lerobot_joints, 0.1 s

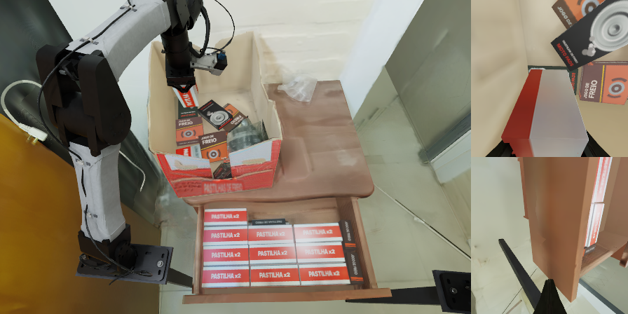R joints 125 124 78 -62 32 34, -111 -93 4, 58 10 -81, 80 9 59, 0. L joints -14 124 118 -75 -9 66, 449 317 141, 18 12 -97, -96 -17 -20, 57. Camera -56 113 649, 48 8 -87, 9 -100 -4
{"right_j1.pos": 125.5, "right_j2.pos": 124.0, "right_j3.pos": 77.9, "right_j4.pos": -61.6, "right_j5.pos": 31.9, "right_j6.pos": 33.8, "right_grip.pos": 0, "left_j1.pos": -14.0, "left_j2.pos": 124.2, "left_j3.pos": 117.7, "left_j4.pos": -74.7, "left_j5.pos": -9.4, "left_j6.pos": 66.0, "left_grip.pos": 61}

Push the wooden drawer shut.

{"right_j1.pos": 124.1, "right_j2.pos": 125.6, "right_j3.pos": 76.9, "right_j4.pos": -62.6, "right_j5.pos": 32.7, "right_j6.pos": 34.3, "right_grip.pos": 0, "left_j1.pos": -14.0, "left_j2.pos": 122.8, "left_j3.pos": 117.5, "left_j4.pos": -74.3, "left_j5.pos": -9.3, "left_j6.pos": 66.0, "left_grip.pos": 38}
